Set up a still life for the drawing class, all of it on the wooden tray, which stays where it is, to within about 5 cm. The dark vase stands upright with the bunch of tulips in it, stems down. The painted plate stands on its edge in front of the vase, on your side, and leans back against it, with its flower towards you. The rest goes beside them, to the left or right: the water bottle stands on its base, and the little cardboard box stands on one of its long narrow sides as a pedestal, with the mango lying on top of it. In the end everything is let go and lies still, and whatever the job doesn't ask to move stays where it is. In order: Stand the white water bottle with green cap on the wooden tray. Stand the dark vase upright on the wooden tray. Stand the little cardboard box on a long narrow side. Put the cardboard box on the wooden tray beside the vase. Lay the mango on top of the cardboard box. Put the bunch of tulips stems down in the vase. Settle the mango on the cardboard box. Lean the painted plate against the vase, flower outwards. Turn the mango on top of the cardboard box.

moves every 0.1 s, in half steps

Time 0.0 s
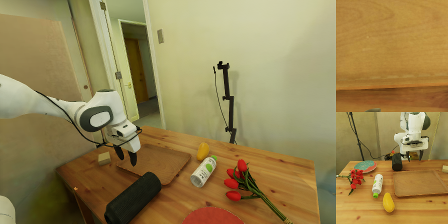C516 R439600405500599513579507440080e368501307

R530486499
R563472499497500500500
R606468498493500501500
R621476501491500502500
R629486502494500502500
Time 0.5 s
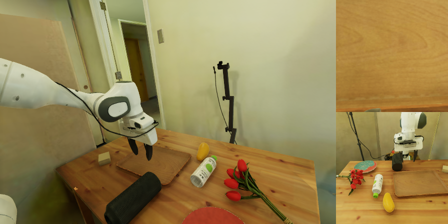C516 R461594404501600509579505439080e378500315

R630488499496500501500
R630492499496500501500
R629496502493500501500
R629502502494500502500
R629502502496500501500
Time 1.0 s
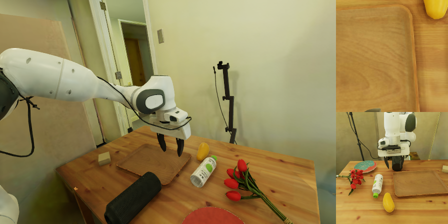C516 R495594403500600505578503438080e400505330

R630506499496500501500
R629508502496500501500
R621518504493500501500
R612524503493500501500
R581528502
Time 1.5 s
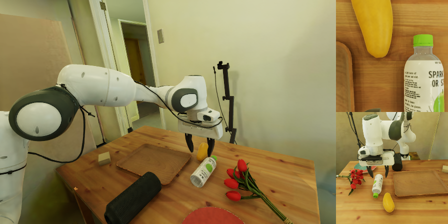C516 R526599403500600501578500438080e422517341

R560526501
R526512500
R507500502
R495494504
R497496502
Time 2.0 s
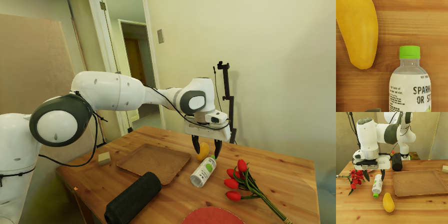C516 R531601403500600500578500438080e427523344

hold
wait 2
R506526508
R511550517
R512566518
R509558511
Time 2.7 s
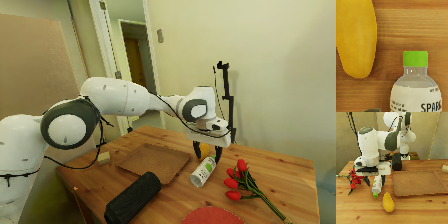C516 R533612405500600500578500438080e430526346

R502544503
R500546500
R501536502
R501524502
R501504502498500501469
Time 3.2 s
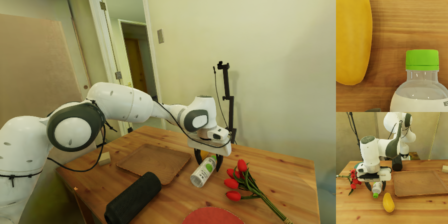C516 R533621405500600500578500438073e431528347

R500500500498500501469
R501500502500500500482
R501500502499500498490
R501500502499500498490
R500500500500500500490
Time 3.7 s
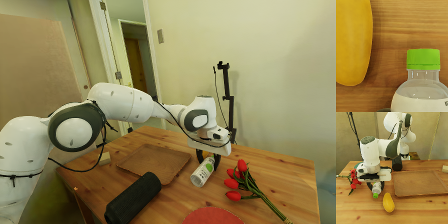C516 R533621406500600499578500438059e431528347

hold
hold
hold
hold
hold
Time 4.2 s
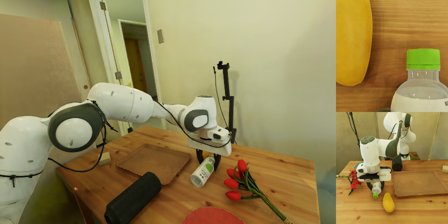C516 R533621405499600500578500438059e431528347

hold
R500472500
R500446500
R483418508518488501490
R471414515534476501490
R446420525545472502490
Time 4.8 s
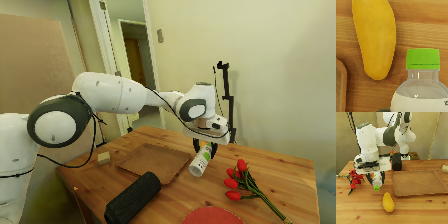C516 R529604408498599516585510448059e426521341

R427424537547470504490
R407434556548470503490
R403442554547470501490
R396456555545472502490
R395462558545472502490
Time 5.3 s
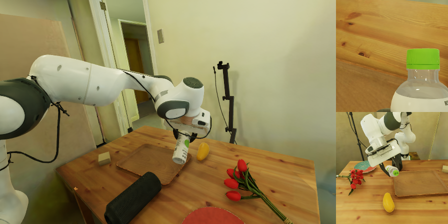C516 R505588423485583554594528482059e412509332

R392470560544472501490
R392476560544474501490
R389484560544474501490
R391486559545472502490
R391492559545470502490
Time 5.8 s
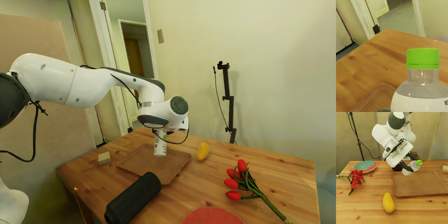C516 R476582440467555576594529520059e403505330

R392496560547470504490
R396504559547472504490
R404508556548472503490
R413512549548470503490
R421516545548470503490
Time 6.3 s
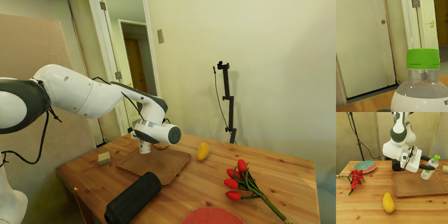C516 R449584454443519580582514555059e408508334

R440518537540474502490
R454518529534478501490
R469510519523486500490
R480508513517490502490
R491504507507496499490
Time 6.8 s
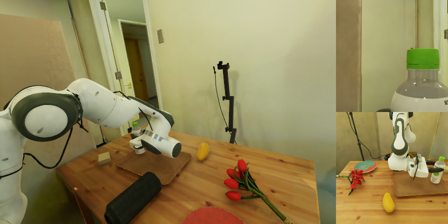C516 R439588460432500573573500568059e419515340

R497498502
hold
hold
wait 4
R498510501
R497520502
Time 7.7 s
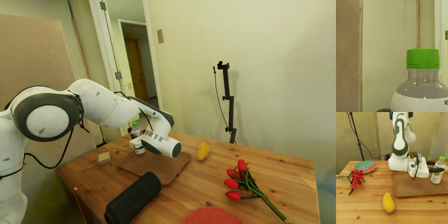C516 R439588460432500573573500568059e420516340

R497528502
R500528503
R501520502
R501516502
R500510503
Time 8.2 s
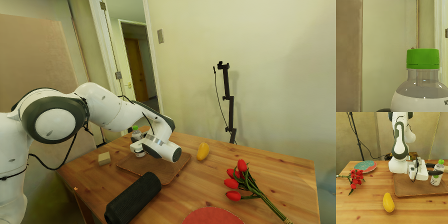C516 R438593460432500573573500568059e422517341

R500506503
R501502502500498500521
R501502502500498500521
R501502502500500500513
hold
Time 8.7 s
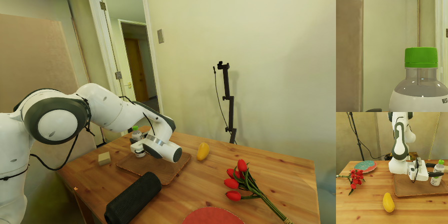C516 R439594460431500573573500569078e422518342

hold
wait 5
R516488482
R533478464
R546468448
R546470448498500501500
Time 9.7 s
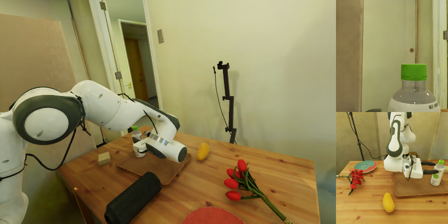C516 R446589453432500573573500568078e419515338

R529474446477512500500
R516476436459524500500
R493474414449530494500
R480480401451532496500
R477494385450532499500
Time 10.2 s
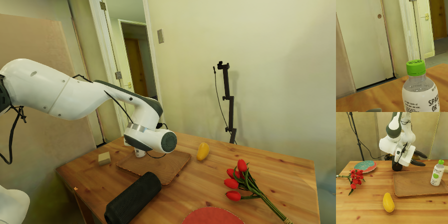C516 R448584432451531582587520544078e392503325

R474496375450532499500
R474494367452530497500
R474496367452530497500
R474504365453530499500
R474504365453530499500
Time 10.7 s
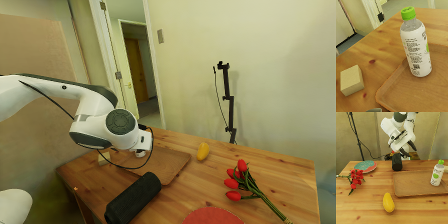C516 R442583398475566571595530505078e351505313

R474508365453530499500
R476508363450528499500
R477512365450530499500
R477514362450532499500
R478520372450532499500
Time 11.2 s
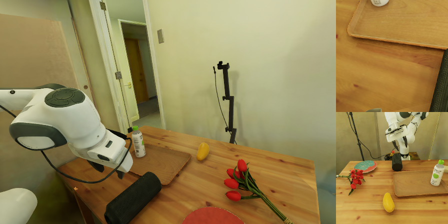C516 R436586362493591541591522466078e323521315

R481522380448532498500
R487526400450530499500
R488530415453530499500
R490530439464524500500
R494524457472516500500
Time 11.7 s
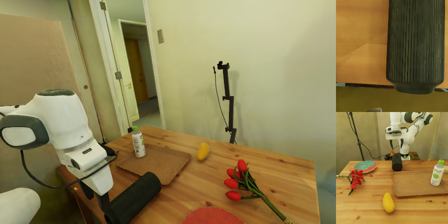C516 R433593340500600504580503440078e314532325

R498510478487508500500
R501502492
hold
hold
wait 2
R508530507
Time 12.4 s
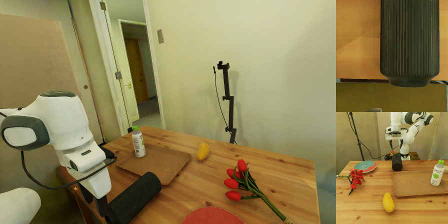C516 R433594339500600500578500438078e314533326

R512562516
R511576514
R506564508
R501548504
R500552503
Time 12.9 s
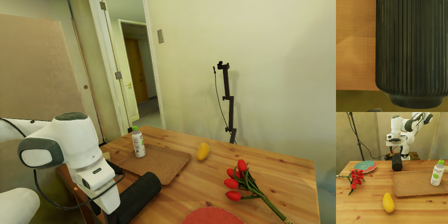C516 R434610341500600500578500438078e316529325

R500538503e505496506
R500524503e503500510
R501506502
hold
hold
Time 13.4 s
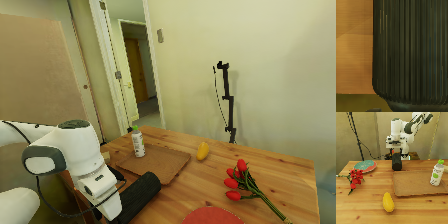C516 R435614341500600500578500438078e317528326

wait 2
R509502508
R520502515
R538502500
R552500479
R560498463
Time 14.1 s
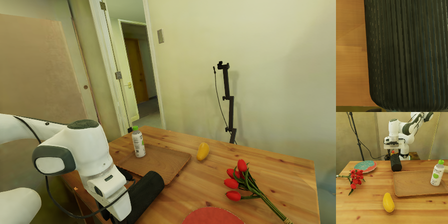C516 R443614339500600500578500438078e326521330

R558498467
R556498471
R556500471
R556500468
R556500468
